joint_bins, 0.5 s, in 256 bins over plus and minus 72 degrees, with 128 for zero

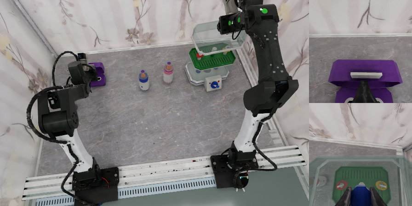R joints 0 114 131 -63 -7 -7, 511 -305 327, 69 9 -72, 13 -99 0, 28. L joints 3 116 64 22 6 3, 544 334 98, 88 -2 -48, -3 -100 -1, 0. Camera -108 42 872, 46 -3 -89, -11 -99 -2

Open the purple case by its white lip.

128 128 128 128 128 128 43 128 128 128 128 128 128 0
